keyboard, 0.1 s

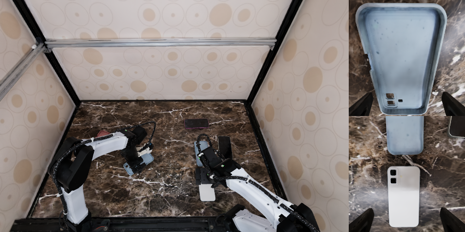R 165 818 322, 0 95 31, 100 -1 2, 94. L -195 874 409, -1 100 -1, 63 0 -78, 94. Camera 900, 1 77 64, 100 -1 0

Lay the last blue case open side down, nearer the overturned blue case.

-
